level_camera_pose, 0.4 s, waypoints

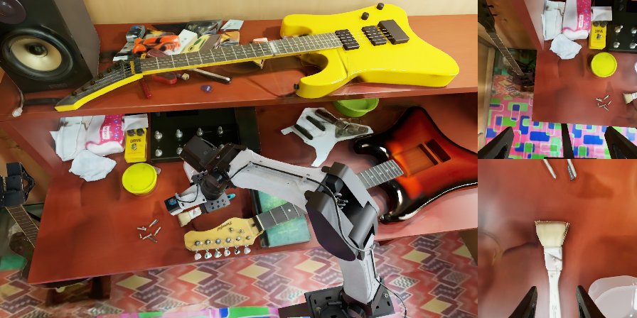R -57 740 282, -30 95 -4, -44 -10 89, 42. L -388 477 204, -9 88 46, 98 1 19, 95. Camera 794, 5 87 50, 100 -6 0
R486685321470595496456490589042 L403619301491588546598501519095

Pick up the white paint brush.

R485686319470595493454492588042
